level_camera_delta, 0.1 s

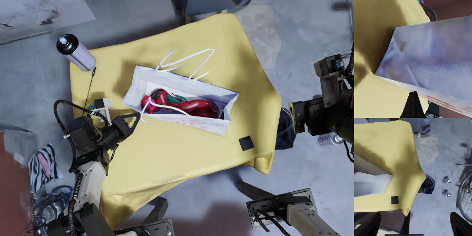R 269 608 127, -9 86 49, 97 -2 23, 94. L -173 850 138, 64 42 64, 46 -88 12, 0. Camera 928, -5 99 15, 100 5 0

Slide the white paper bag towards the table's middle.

L497500504501499503500
